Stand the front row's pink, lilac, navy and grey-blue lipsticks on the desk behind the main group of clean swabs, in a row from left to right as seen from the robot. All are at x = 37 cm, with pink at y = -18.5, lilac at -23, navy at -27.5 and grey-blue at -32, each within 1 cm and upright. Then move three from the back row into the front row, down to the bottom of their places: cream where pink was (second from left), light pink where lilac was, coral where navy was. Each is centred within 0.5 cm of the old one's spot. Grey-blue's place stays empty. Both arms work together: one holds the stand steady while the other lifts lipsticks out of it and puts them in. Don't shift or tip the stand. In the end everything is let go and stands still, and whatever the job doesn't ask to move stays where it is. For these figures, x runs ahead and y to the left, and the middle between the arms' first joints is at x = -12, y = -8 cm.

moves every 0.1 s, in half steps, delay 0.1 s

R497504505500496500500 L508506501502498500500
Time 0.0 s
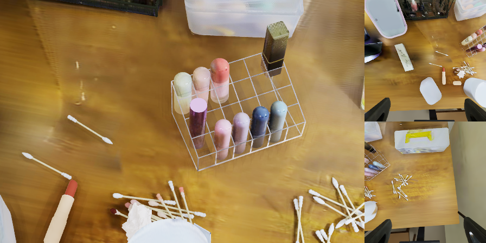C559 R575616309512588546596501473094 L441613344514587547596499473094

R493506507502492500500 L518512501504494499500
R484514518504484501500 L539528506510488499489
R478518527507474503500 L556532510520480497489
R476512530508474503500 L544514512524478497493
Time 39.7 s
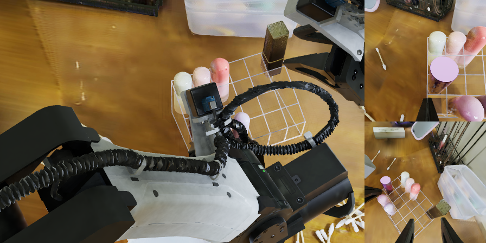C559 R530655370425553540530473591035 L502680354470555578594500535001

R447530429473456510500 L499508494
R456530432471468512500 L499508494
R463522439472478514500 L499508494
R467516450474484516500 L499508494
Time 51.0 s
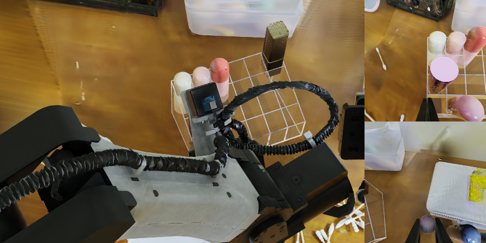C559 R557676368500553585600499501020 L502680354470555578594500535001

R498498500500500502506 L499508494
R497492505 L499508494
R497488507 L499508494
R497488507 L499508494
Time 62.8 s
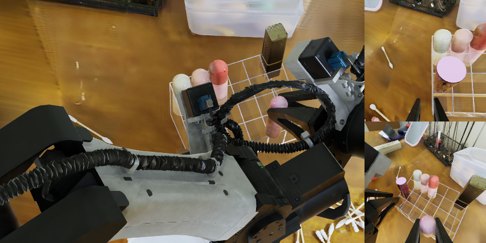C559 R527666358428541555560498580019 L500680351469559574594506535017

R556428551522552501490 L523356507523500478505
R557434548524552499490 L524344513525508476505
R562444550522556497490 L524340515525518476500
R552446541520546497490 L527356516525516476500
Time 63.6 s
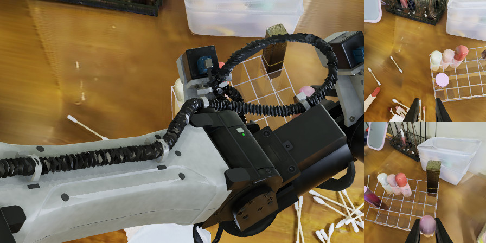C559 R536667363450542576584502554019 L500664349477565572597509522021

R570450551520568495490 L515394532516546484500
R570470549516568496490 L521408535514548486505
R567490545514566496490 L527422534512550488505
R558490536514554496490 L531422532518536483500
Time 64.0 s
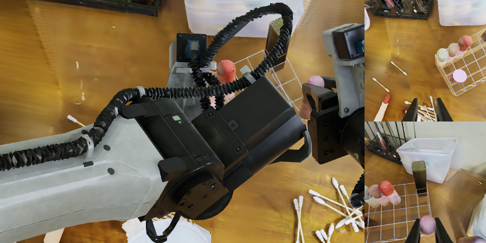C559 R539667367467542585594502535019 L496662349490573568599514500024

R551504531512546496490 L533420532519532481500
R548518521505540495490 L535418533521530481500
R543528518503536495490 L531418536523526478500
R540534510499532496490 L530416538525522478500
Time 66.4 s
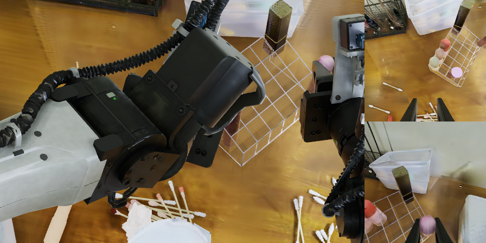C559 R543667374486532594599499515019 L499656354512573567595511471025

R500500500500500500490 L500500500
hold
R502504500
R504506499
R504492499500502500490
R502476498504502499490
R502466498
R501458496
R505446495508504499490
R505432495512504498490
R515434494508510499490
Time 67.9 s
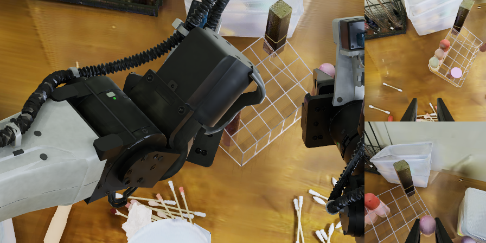C559 R543668371487540591599500514019 L499656354512573567595511471025

R533468501506520497490
R528468512512516498490
R525476517514514498490
R523486519514514498490
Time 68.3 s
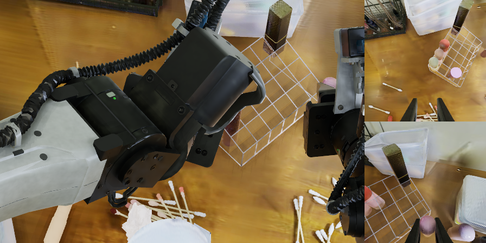C559 R545672369490547588599500511019 L499656354513573567595511471025

R523494521512514498490
R523490521514514498490
R522478525518512499490
R520482523516512500490
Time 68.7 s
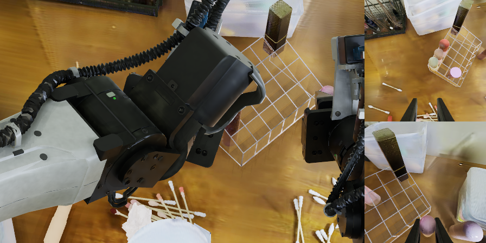C559 R545676369490549587599501511019 L499656354513573567595510470025

R519488521514512498490
R519490518512512498490
R518496514508512499490
R518502512506512499490
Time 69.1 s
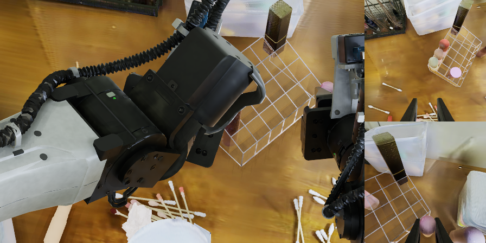C559 R545676370490546588599500511019 L499656354513573567595510470025

R518504510504512499490
R517504508504512499490
R517504508502512500490
R519504505502512500490
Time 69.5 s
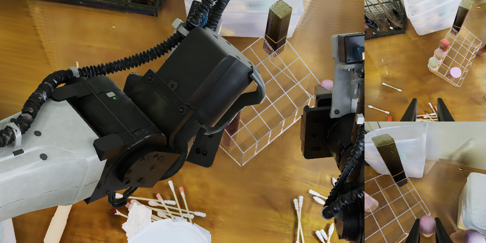C559 R545676371490544589599500511019 L499656354513573567595510470025

R519504505500512500490
R517504506500512500490
R517504504500512498490
R515504504500510498490
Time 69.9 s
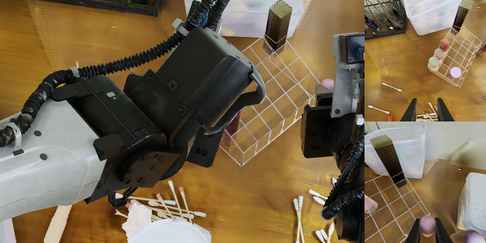C559 R545676371491543590600501509019 L499656354513573567595510470025

R512504502500508498490
R508504501
R504504499
R502504500
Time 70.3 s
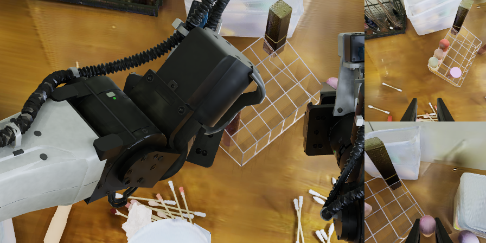C559 R547676372495543590600500505019 L499656354513573567595510470025

R500504498
R500504498
R500504498
R500504498
R498504498
R498504498
R498504498
hold
R498502498498498500514
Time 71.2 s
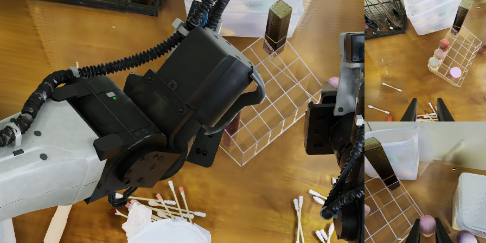C559 R547676372496543590600500505019 L499656354513573567595510470025

R498502498498498500512
R498500500500498500509
R497470510512498498500
R498452516518498499500
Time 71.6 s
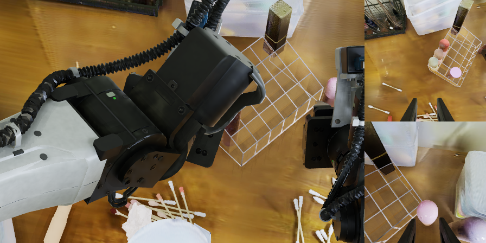C559 R548683369496551586600500504031 L499656354513573567595510470025

R496450517518498499500
R498424514524498499500 L501498504500504500500
R497398508530498500500 L499498508498508500500
R500380498532498499500 L503490522496522501505
R498376486530498500500 L507484533494534501505
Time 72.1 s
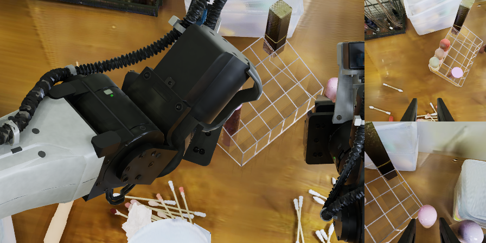C559 R548678370496547588600500504031 L498656355513574566594511469026

R498410486522496499500 L514472542494544501505
R496448488514496500500 L521468546494552501500
R491476493508486501500 L529474544493558505500
R483482492508478501500 L532490542491562507500
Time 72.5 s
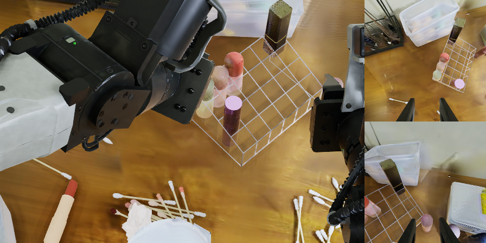C559 R547667368496539592600498505031 L498648364525574563588509454032

R471474498512464502495 L531512536486562512500
R459470498515454504495 L531524530484564514500
R451466499517446504494 L525546517478560515506
R445466500517440504500 L519564503474558518506
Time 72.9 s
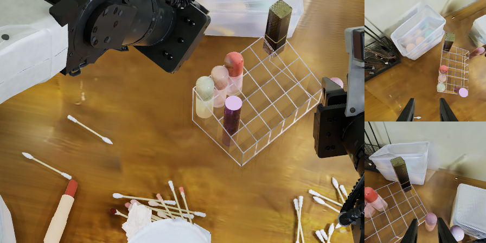C559 R545666368484538591598499517025 L500643373536576554574511434033

R441466500519438503495 L510586484468548517500
R440468503519436503500 L506598473466540517500
R441484496515440504495 L506596471469526512500
R444496488511442505500 L509588477473518510500
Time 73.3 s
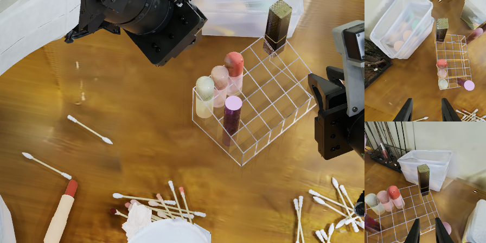C559 R539663368461532586591499541019 L500651374539584537559509419037

R452512487509450505500 L510576484479512507500
R460524490509458505500 L508570489480508505500
R471532494507470503500 L509554491484506502500
R480528499507480503500 L509542491488504500500
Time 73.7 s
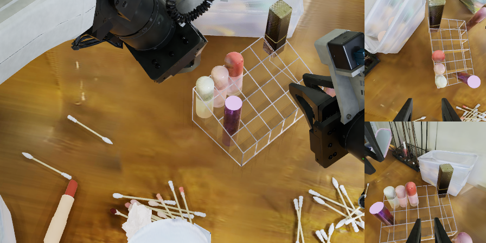C559 R534667366444530577581500559017 L501659373536588529555505416037

R486516504508486503500 L507532491490504499500
R489508506510490503500 L507530493490504499500
R491506505508492503500 L507530491490504499500
R490506503507492503500 L507530491490504499500
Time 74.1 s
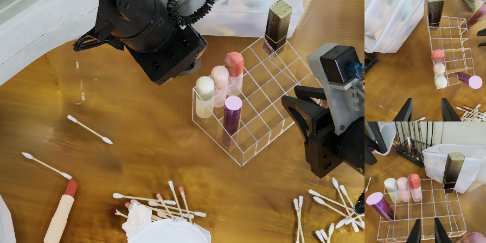C559 R532672366441530575579500562017 L501660373536589528554505416037

R490510501503492504500 L505528493490502499500
R490514499501492504500 L503520493492502501500
R490516499501492504500 L501510496
R490510499501492504500
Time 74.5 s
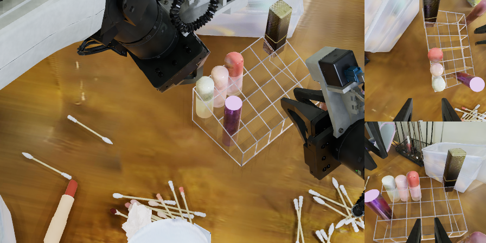C559 R532674366441530575579500562017 L501664372537590524553501415037

R490506499503492504500
R490500499503492504500
R490500499503492504500
R490500497503492504500
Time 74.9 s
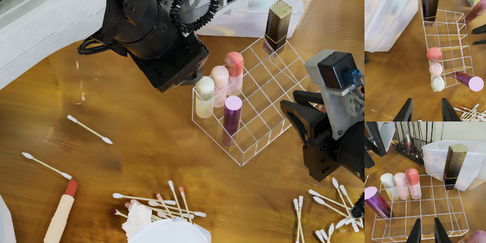C559 R532675366441530575579500562017 L501664372537590523553500415037

R490500497503492504500
R492500499502494502500
R494496501
R496494503
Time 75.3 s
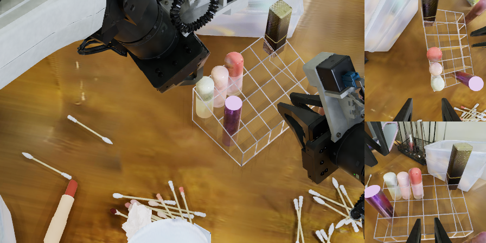C559 R532675366439529574577500563017 L501664372537590523553500415037

R498496502
hold
hold
hold
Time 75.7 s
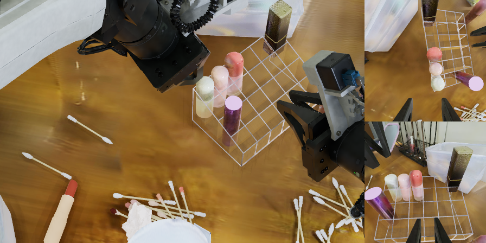C559 R531675366438528574577500564017 L501664372537590523553500415037

hold
R500508500
R498516498500500502500
R496522499500498502500
R494524499
R492518497502496502500
R492514499
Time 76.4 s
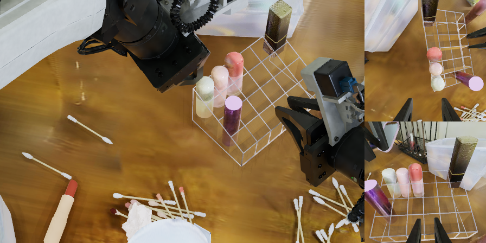C559 R531678366438528573577500564017 L501664372537590523553500415037

R492514499505496503500
R494514499
R494508499
R495510497
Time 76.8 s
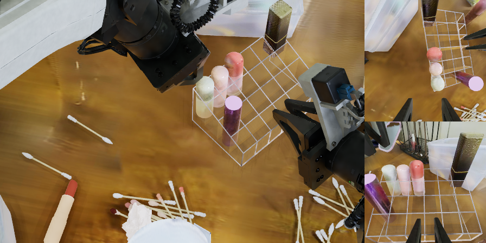C559 R531680366437525573575498566017 L501664372537590523553500415037

R497510496
R497510496
R497510496
R497510496
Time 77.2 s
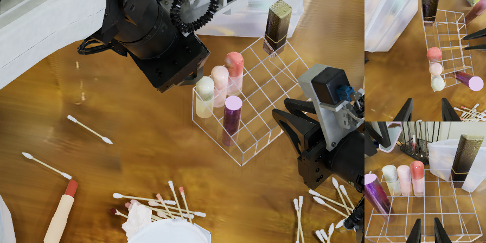C559 R530680366436524573575497566017 L501664372537590523553500415037

R497510496
R497510496
R497510496
R497510496
R497510496
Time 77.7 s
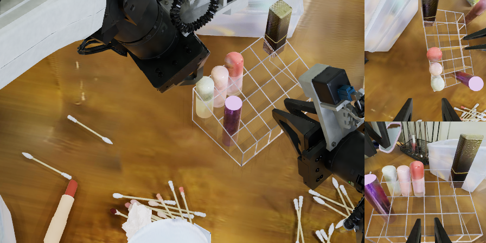C559 R530680367436524573575498566017 L501664372537590523553500415037

R497510496
R497510496
R497510496
R500506498498500500492
R502506500498500500492
R502504502498502500489
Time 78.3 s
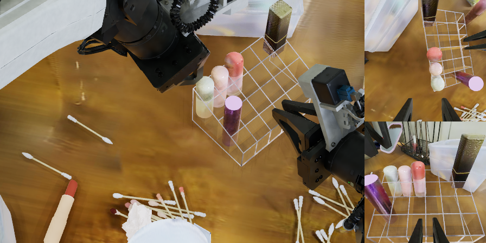C559 R530680366436524573575499567011 L501664372537590523553500415037

R505504503500504498491
R505502503500506498500
R502502502500508498500
R498500502500508498500
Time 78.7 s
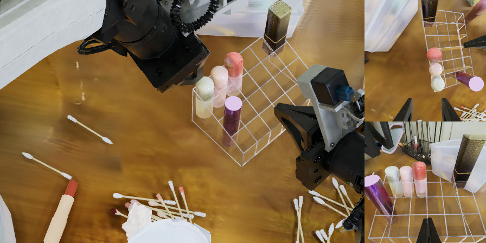C559 R529680366435523572574499567001 L501664372537590523553500415037

R494500501500510498500
R494500499500510498500
R493500497502510498500
R493500497500510498500
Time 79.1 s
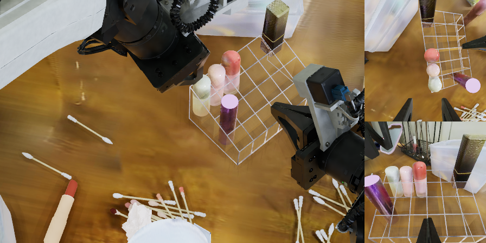C559 R528680366436523574576499565001 L501664372537590523553500415037

R491500495500510498500
R491500495500510498500
R489500494500510498500
R489500494498508498500
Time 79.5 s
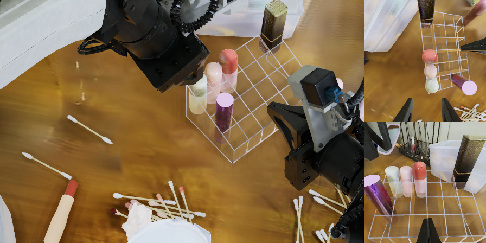C559 R527680367439523576578499563001 L501664372537590523553500415037

R489500492498508498500
R489498492498508498500
R488498490498508498500
R488496490498508498500
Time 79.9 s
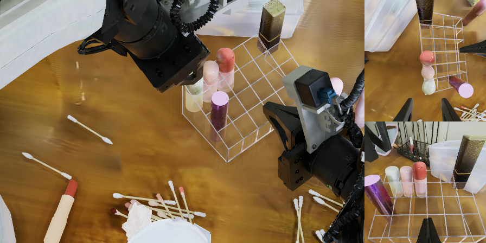C559 R526680367441523578579498561001 L501664372537590523553501415037

R488496488500510498500
R488494486498510498500
R490494483498510498500
R490496483497512496500
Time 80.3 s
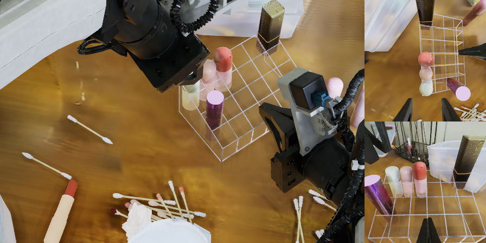C559 R525680366444522580582499557001 L501664372537590523553501415037

R491496481497512496500
R491496481497512496500
R493496481497512496500
R493496483497512496500
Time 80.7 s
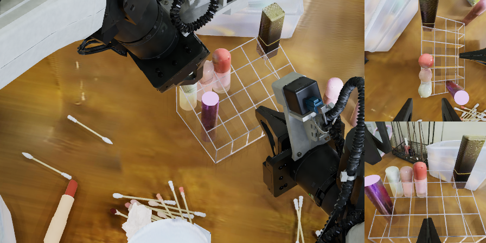C559 R524680365449522583585499553001 L501664372537590523553501415037

R493496483497512496500
R493496483497512496500
R495496480497512496500
R495496480497512496500
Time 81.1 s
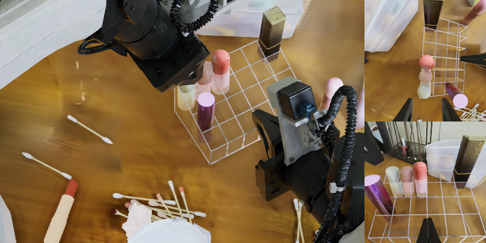C559 R523680364453522585587499548001 L501664372537590523553501415037

R495496480497512496500
R495496480497512496500
R495498480495512497500
R495498480495512497500
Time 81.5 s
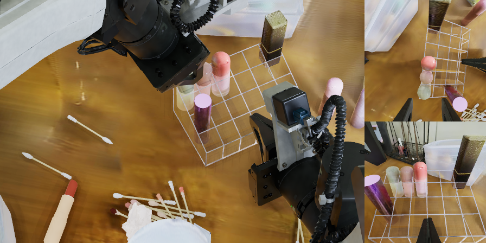C559 R522680363458522588590499544001 L501664372537590523553501415037

R497498480495512497500
R497500482495512497500
R499502482495510497500
R500502484495508497500
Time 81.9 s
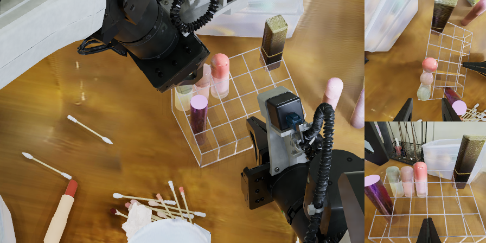C559 R521680362462522590592499539001 L501664372537590523553501415037

R502502484495508495500
R502502486493506495500
R502502486493504495500
R502502486495502495500
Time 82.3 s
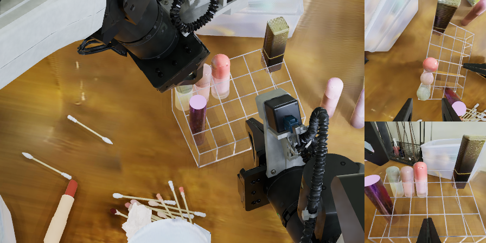C559 R521680361464522591593499537001 L501664372537590523553501415037

R502502488495502495500
R503502490495502497500
R503502493
R503504495
